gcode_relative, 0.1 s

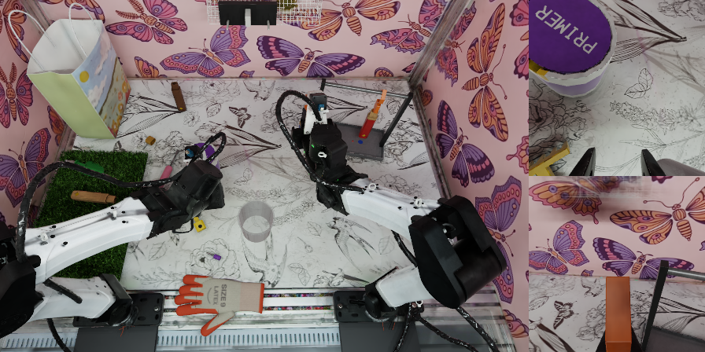R 417 -143 229, 99 9 -14, 9 -100 1, 10. L 270 91 114, 62 -21 -76, 0 -97 26, 35. Camera -93 -21 849, 47 -2 -88, -2 -100 2

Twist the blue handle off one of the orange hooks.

T1 G91 G1 X-11.3 Y8.5 Z4.9 A-0.1 B0.0 C2.4 S0.0
T2 G91 G1 X-1.5 Y-2.8 Z3.7 A-0.3 B-1.9 C-1.7 S41.0
